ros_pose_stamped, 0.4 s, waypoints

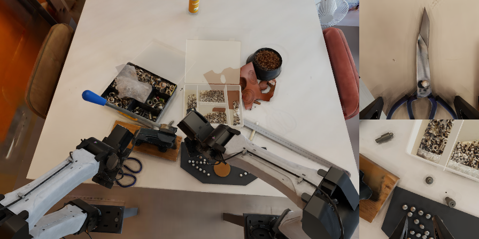R 265 -34 66, 29 12 -95, 37 -93 0, 35. L 170 255 16, 2 13 -99, 94 -35 -3, 94. Camera 58 25 779, 38 1 -93, 5 -100 1
right_pose: {position: {x: 0.2654, y: -0.0335, z: 0.0655}, orientation: {x: -0.970, y: -0.184, z: -0.153, w: 0.030}}
right_gripper: {position: 0.0352}
left_pose: {position: {x: 0.1697, y: 0.2553, z: 0.0164}, orientation: {x: -0.819, y: -0.570, z: -0.047, w: 0.048}}
left_gripper: {position: 0.0943}

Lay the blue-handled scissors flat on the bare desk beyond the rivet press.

right_pose: {position: {x: 0.2662, y: -0.0327, z: 0.0659}, orientation: {x: -0.969, y: -0.190, z: -0.152, w: 0.034}}
right_gripper: {position: 0.0343}
left_pose: {position: {x: 0.1690, y: 0.2575, z: 0.0092}, orientation: {x: -0.818, y: -0.572, z: -0.048, w: 0.045}}
left_gripper: {position: 0.0946}
